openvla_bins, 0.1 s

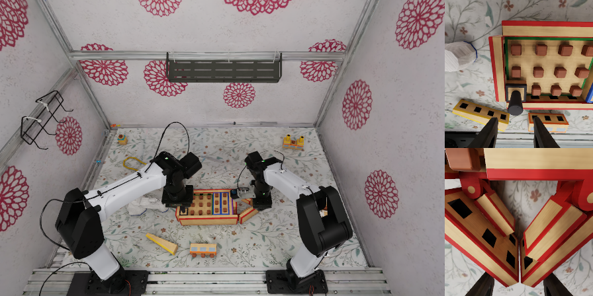R 145 215 888, 2 63 78, -2 -78 63, 54. L -150 210 825, 1 63 78, 100 -2 0, 39. Camera 890, -1 -63 -77

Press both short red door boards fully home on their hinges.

127 128 128 128 128 128 195 128 128 128 128 128 128 108
